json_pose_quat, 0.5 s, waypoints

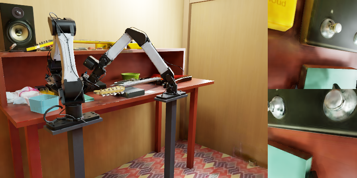R 411 30 14, 34 48 -81, 3 -86 -50, 0. L 417 144 26, 44 -42 -79, 13 -84 52, 46. Camera -748 692 312, 71 -67 -21, -68 -73 0
{"right": {"position": [0.411, 0.030, 0.014], "rotation": [0.260, -0.950, 0.031, -0.171], "gripper": 0.000}, "left": {"position": [0.417, 0.144, 0.026], "rotation": [0.251, 0.939, 0.121, 0.204], "gripper": 0.046}}

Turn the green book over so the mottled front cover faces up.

{"right": {"position": [0.406, 0.017, 0.019], "rotation": [0.298, -0.938, 0.023, -0.176]}, "left": {"position": [0.409, 0.147, 0.033], "rotation": [0.289, 0.925, 0.106, 0.224], "gripper": 0.041}}
